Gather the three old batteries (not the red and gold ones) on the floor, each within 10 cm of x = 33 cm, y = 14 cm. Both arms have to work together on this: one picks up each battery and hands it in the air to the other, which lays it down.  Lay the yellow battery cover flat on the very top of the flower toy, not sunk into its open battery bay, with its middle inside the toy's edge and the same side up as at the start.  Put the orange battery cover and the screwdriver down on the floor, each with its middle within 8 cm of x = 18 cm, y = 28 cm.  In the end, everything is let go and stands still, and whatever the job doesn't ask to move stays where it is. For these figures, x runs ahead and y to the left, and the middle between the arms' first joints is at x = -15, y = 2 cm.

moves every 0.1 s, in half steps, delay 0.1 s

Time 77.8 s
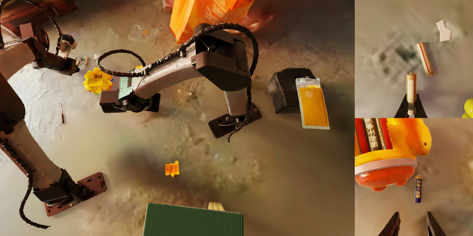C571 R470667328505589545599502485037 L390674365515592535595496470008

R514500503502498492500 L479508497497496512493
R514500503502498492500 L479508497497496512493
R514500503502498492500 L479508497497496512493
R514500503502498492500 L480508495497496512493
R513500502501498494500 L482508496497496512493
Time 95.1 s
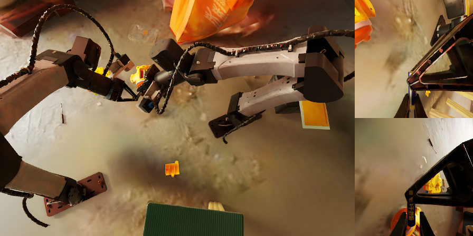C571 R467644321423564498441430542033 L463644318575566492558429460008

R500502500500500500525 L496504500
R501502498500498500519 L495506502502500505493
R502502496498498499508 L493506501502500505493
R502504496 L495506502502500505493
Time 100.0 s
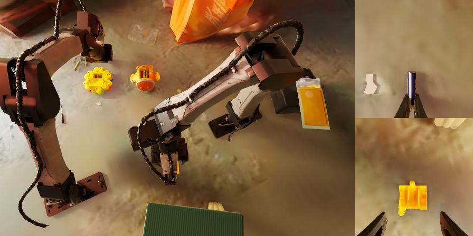C571 R494665266504591460400501493071 L420674379498592539600500505008

L494508495
L494506495
R496498498 L494508495
R496498498 L494508495
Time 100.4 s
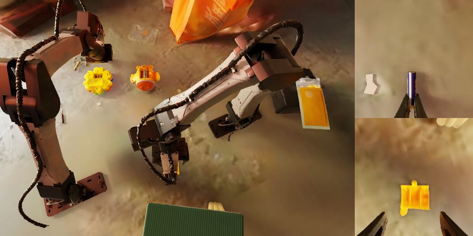C571 R494665266505591460400502493071 L420674379498592539600500505008

R496496500 L494508495496500503522
R496496500 L494508495496498503522
R496496500 L494506495496500503518
R496498500 L495508493
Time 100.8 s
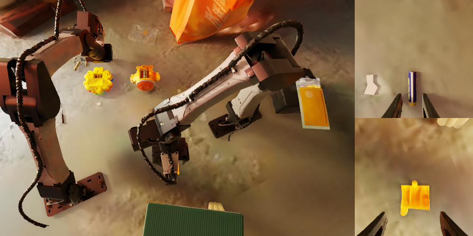C571 R494665266505591460400502492071 L420674379498592539600500505029

R494498499 L495508493
R494498499 L495508493
R495510491 L493488492
R497524483 L492468489
R497532479 L482428473495498502500
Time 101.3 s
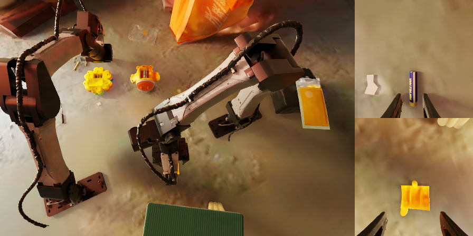C571 R494666265506591460400502491071 L419674378497593538600501505029

R496538480 L475388464495496502500
R497534488 L461360443497494501500
R497532492499506502500 L452336430502492501500
R498524495499506502500 L448348419504492500500
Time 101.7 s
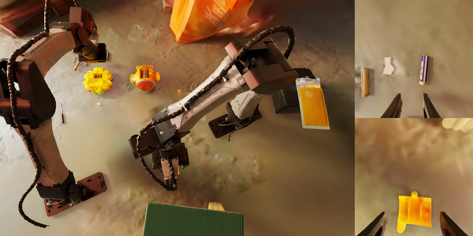C571 R494670262506591460401502490071 L415666373496595532600502508029

R499520497 L449384408500492500500
R501516498 L461434412496494500500
R502514501 L469460423493496501500
R505512503 L482472442
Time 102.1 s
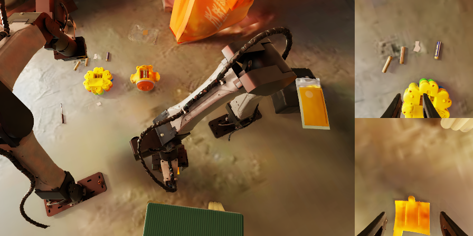C571 R493672261504591459400501491071 L406650362493594533599502515030

R505512503 L489468459502500501500
R505512504 L497466474
R505510504 L502464483506502501500
R505510504 L503464490508504502500
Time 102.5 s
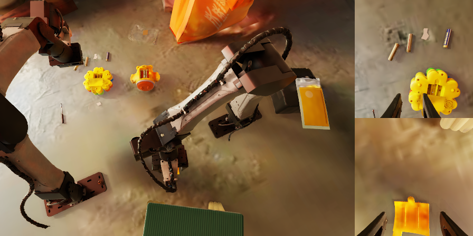C571 R493672261504591459400500491071 L403651357493595529599502517030

R505510504 L502464492506504501500
R505510504 L504464493506504501500
R505510504 L504464493508504502500
R505510504 L504464493508502502500
R503506504 L504464493508502502500
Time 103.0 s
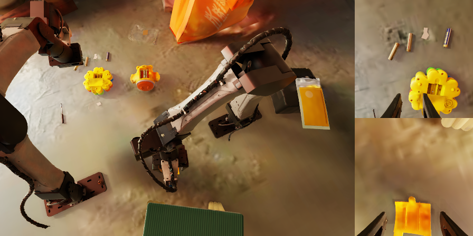C571 R494672262504591459400501491071 L403651357493596529599502517030

L504464493509502500500
L504464493509504500500
L504464493509504500500
L503464495509504500500
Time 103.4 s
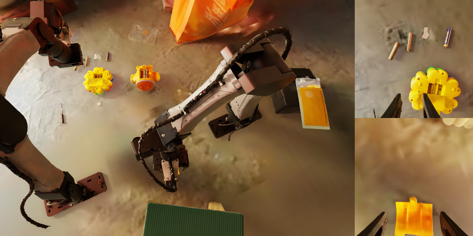C571 R494673262505591459400501492071 L403651356493596528599502517030

L504464495509504500500
L504464495509504500500
L504464495509504500500
L504464495509504500500
L504464495509504500500
L504466495507502499500
L504478497
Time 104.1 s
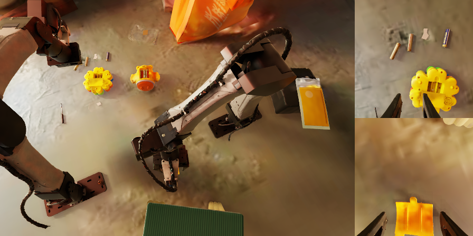C571 R494673262505591459400502492071 L403647356493595532599502516030

L504496497
L504504497
L504506497
L504506497
L504506497
L504506497
R500500500502500501460 L504506497
